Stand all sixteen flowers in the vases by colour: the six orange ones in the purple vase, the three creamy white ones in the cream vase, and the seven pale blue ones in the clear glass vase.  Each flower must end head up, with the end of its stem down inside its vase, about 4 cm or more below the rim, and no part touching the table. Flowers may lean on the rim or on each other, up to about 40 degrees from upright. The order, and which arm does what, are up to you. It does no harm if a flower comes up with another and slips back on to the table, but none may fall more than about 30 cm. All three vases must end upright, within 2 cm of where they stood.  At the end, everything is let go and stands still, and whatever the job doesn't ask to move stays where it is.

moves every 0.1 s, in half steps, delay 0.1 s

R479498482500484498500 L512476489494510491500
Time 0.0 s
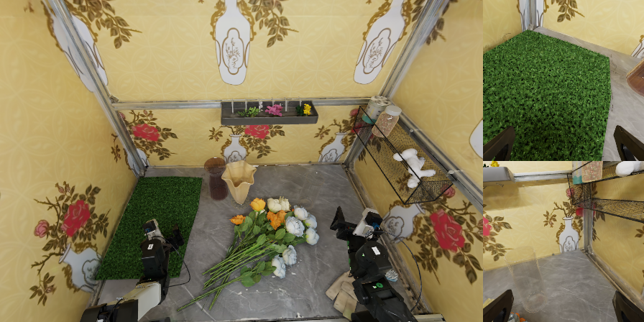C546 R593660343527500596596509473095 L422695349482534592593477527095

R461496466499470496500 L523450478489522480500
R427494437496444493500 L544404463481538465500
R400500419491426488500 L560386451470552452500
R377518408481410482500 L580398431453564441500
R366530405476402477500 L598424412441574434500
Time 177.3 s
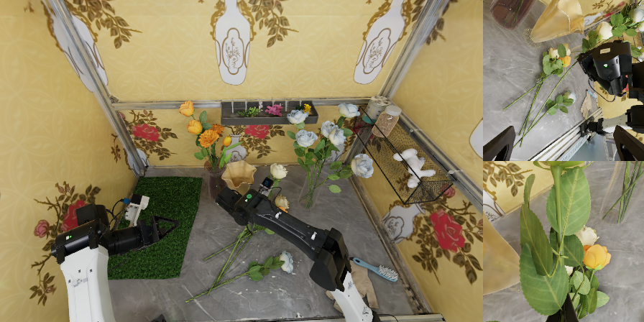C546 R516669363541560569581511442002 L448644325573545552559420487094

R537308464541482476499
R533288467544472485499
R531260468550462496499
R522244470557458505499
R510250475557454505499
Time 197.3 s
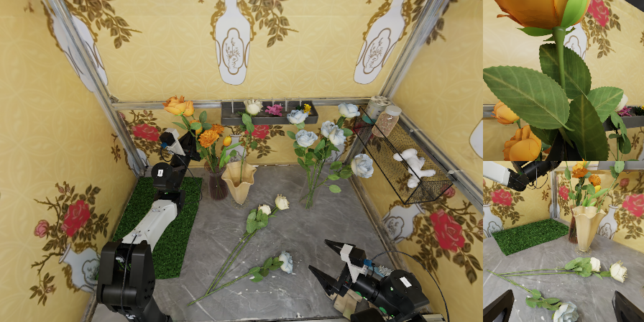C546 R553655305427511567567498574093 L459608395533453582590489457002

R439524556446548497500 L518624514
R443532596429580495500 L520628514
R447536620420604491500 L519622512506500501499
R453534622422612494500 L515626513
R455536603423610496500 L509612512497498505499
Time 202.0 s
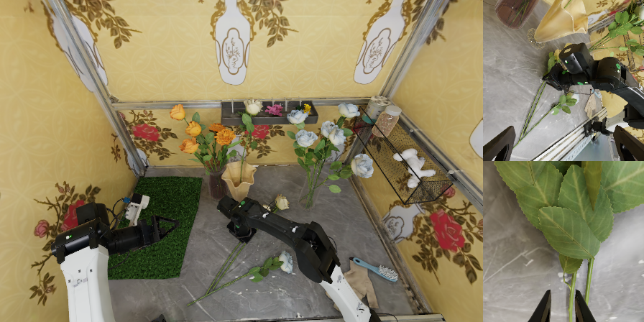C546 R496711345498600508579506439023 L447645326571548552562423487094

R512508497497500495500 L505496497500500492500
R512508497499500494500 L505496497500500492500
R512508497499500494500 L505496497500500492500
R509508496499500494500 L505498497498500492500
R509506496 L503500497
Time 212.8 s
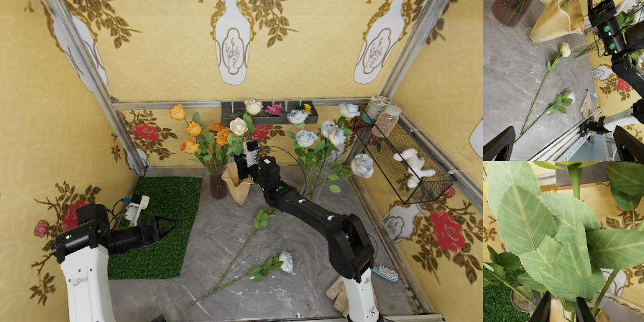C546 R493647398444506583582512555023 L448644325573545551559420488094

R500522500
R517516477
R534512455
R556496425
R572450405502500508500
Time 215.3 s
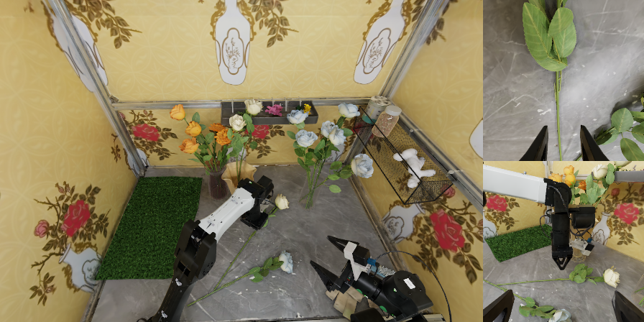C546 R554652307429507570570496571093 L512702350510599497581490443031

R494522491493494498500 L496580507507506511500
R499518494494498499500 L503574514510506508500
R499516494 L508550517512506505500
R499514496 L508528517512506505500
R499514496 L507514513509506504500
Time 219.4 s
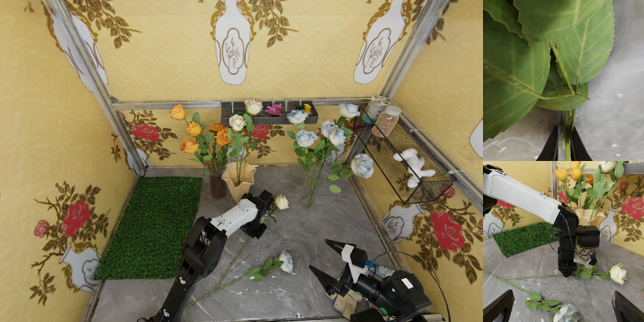C546 R553653305427509568568497574093 L511721351503600501580498440008

R500512502 L504522499
R499512502 L504522499
R499512502 L504522499
R500508500 L504522499
R500506502 L504522499
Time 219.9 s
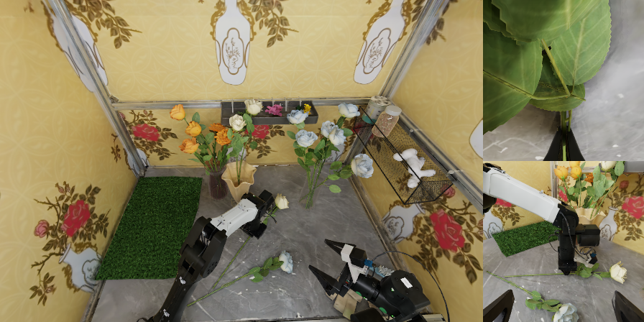C546 R553654305427510567568498574093 L511721351503600501580499440004

R500506502 L504522499
R500506500 L504522499
R500506502 L504522499
R500506502 L504522499
R500506502 L504522499
R500506502 L504522499
R500506502 L504522499
R500506502 L504522499
R500506500 L504522499
R500506500 L504522499
R500506500 L504522499
R500506500 L504522499
R500506500 L504522499
R500506500 L504522499
R500506500 L504522499
R500506500 L504522499
R500506500 L504522499
R500506500 L504522499
R500506500 L504522499
R500506502 L504522499
R500506500 L504522499
R500506500 L504522499
R500506500 L504522499
R500506500 L505494503505502497497
R500506500 L508468506510502491497
R500506500 L511432512515500486497
R500506500 L514394515520500481497
R500506500 L513358520527500477497
R500506502 L511336518533500474497
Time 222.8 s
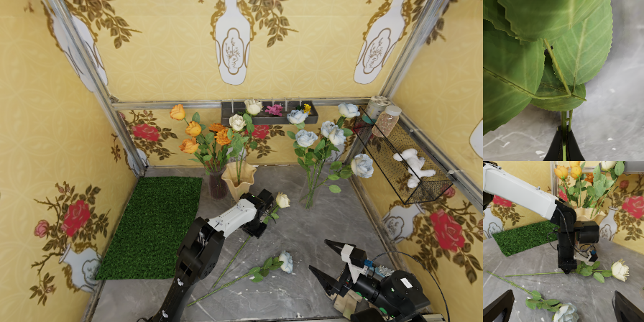C546 R553654305427510567568498574093 L512716352507600505580497439004

R499504502 L501322512535498475497
L490320511536496477497
L481316507538496478497
L473310507540494480497
L469300508542492478497
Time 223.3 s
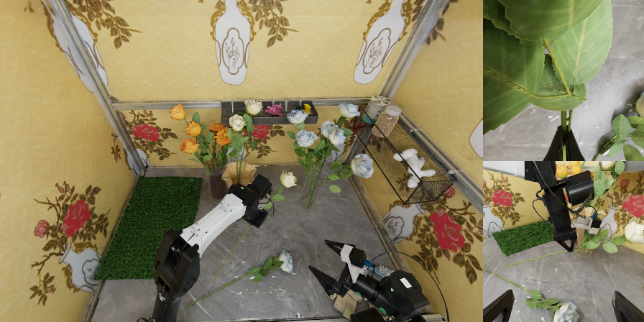C546 R553655305427510567568498574093 L513686353522595523579496439004

L468292512546490479497
L466290512546490479497
L463292507546490479497
L460296504544490479497
L457296500544490479497
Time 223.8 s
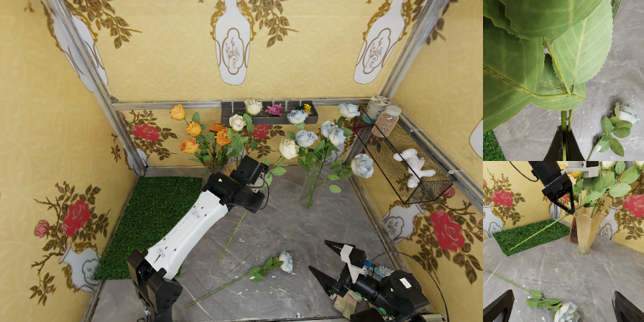C546 R553655305427510567567498574093 L511651356535582546580499440004

L454296499544490479497
L452300497545490481497
L446314505548490478497
L444338516551488480497
L434356526558486476497
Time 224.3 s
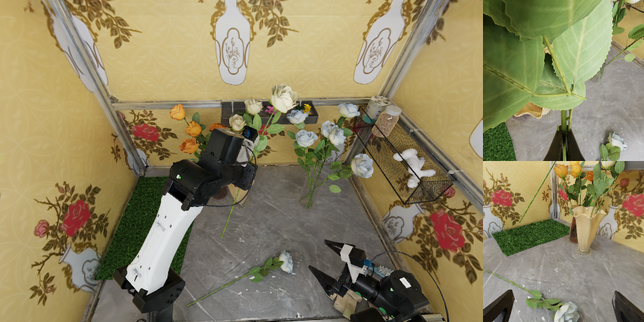C546 R553655305427510567568498574093 L505610356546556569583501444004

L432338533572486466497
L425306539594486453497
L422254542617486439497
L449262562610490443497
L476288580595494452497
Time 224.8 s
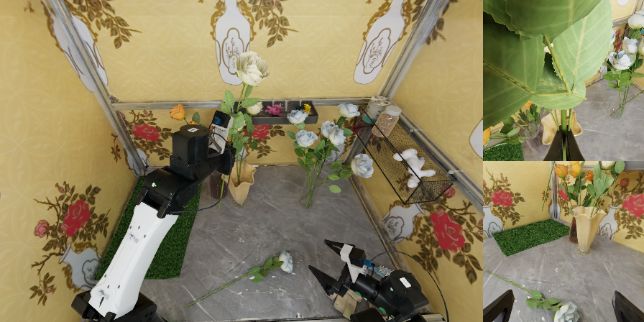C546 R553655305427510567568498574093 L491594366544523587589504454004

L511348590566498468497
L528408592538500480497
L527440568522500489497
L515450544517500492497
L498454511513498493497
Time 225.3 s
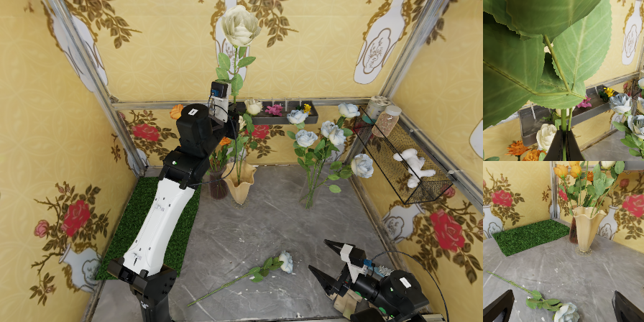C546 R553655305427510567568498574093 L496578387544493589590504456004

L490456492511498493497
L486462483509498496497
L486464485509498496497
L486466485509498496497
L486464485509498496497
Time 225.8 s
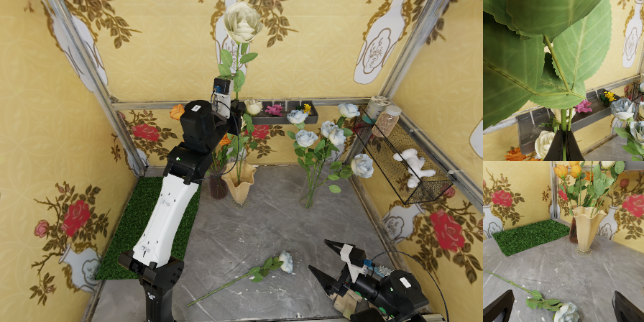C546 R553655305427510567568498574093 L497577389544492589590504456004

L486464485509498496497
L486464485509498496497
L486462485509498494497
L486462485509498494497
L487466489509498496497
L490478494505498497497
L491482496505498497497
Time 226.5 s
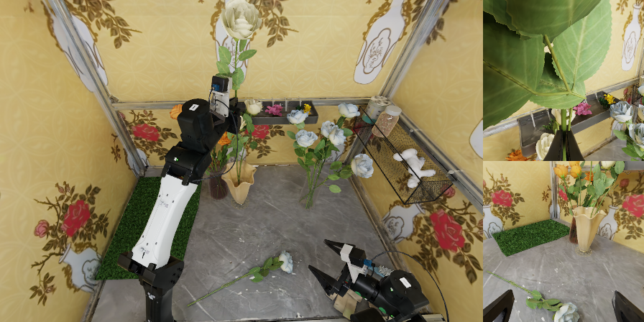C546 R553655305427510567568498574093 L496574388544490589590504456004

L491482496505498497497
L491484496505498497497
L491484496505498497497
L491484496505498497497
L490480494505498497497
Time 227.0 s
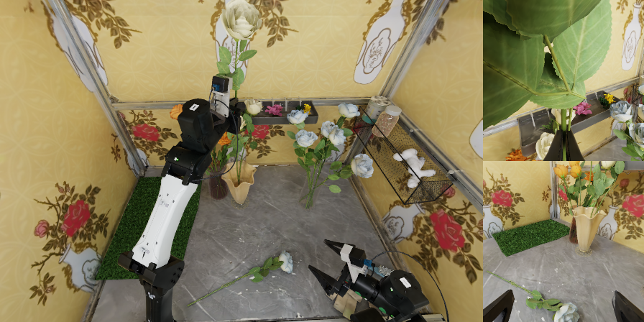C546 R553655305427510567568498574093 L496575388544490589590504456004

L490478494505498497497
L490478494505498497497
L492480494505498497497
L493488498
L494492499
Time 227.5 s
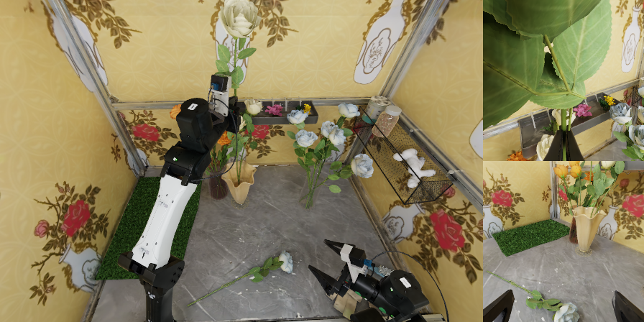C546 R553655305427510567568498574093 L496573387544489589590504456004

L494492499
L494492499
L497522505500498498497
L503552512496500499497
L506582515494500499497
L504566509501500498497
L504542499511500495497
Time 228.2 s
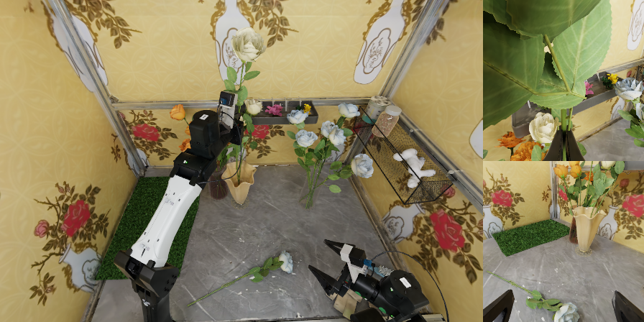C546 R553655305427510567568498574093 L499594393544503590590503456004

L504522493515500494497
L505516488517500494497
L510520489517500496497
L508536492518498498497
L513548495516498500497
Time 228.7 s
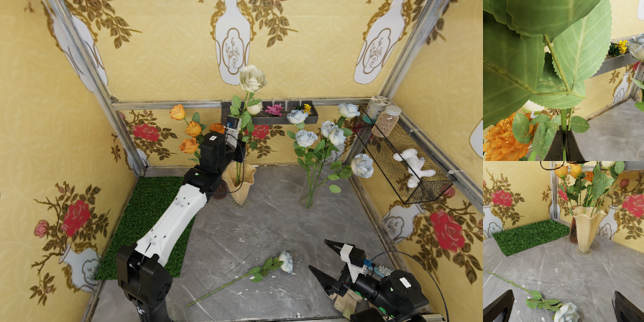C546 R553655305427510567568498574093 L500616397544510589589504455004

L516558496516500500497
L514556499516500500497
L513556503516498500497
L516560508515498501497
L517556510513498501497
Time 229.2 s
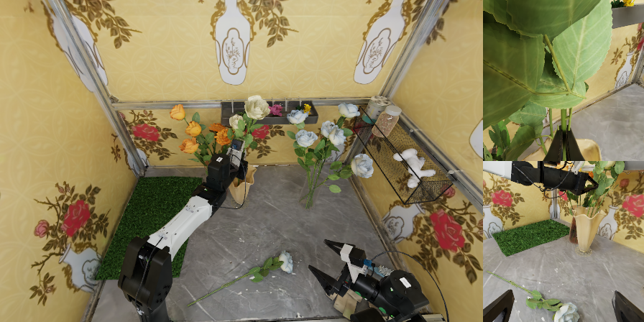C546 R553655305427510567568498574093 L502638397545513589589506454004

L517556512509498502497
L510524508510498500521
L507500504510498500521
L504486501510498498515
L504484501508498498500
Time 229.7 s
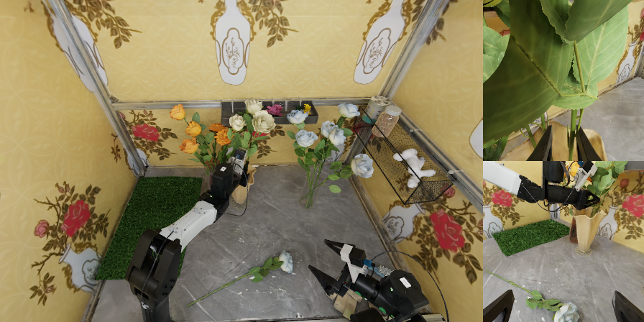C546 R553655305427510567568498574093 L504649398545512589588508454023

L504488499506498499500
L504490499506498501500
R486506501487512499500 L492484475506498501500
R470512503473524500500 L482480451506498501500
R451518510451548502500 L465468416506498499500
